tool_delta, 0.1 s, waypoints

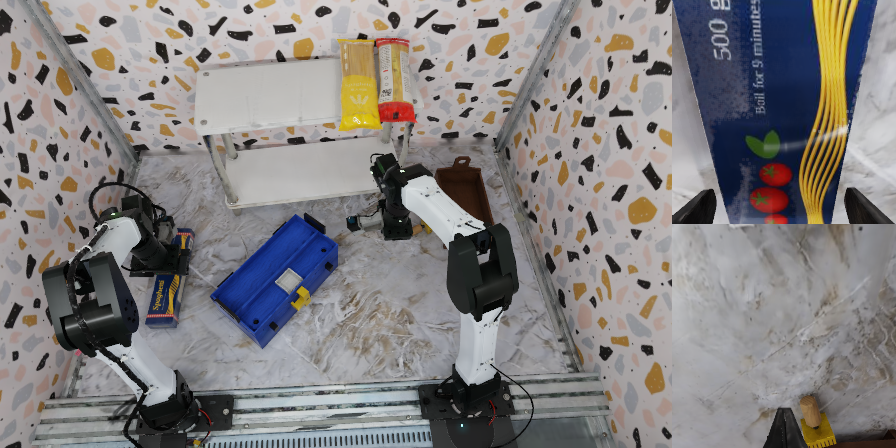R 138 863 514, 0 99 11, -9 -10 99, 0. L -420 915 430, 0 100 5, 100 0 3, 85. Camera 949, 0 85 53, 100 0 0

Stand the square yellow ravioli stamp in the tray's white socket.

R460518501503476478500 L499500500500501501501
